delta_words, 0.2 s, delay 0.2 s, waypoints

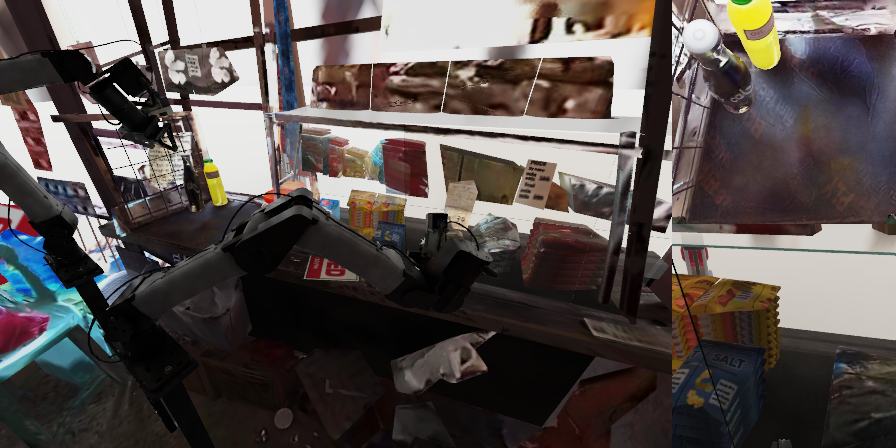R 204 354 522, 8 6 100, 100 -2 -8, 0. L -517 190 802, 20 83 52, 93 0 -36, 91. Camera 469, 0 50 87, 100 1 0

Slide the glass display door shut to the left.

R right 4 up 10 away 14 tipleft 1 L left 1 down 1 tipaway 0 open 1
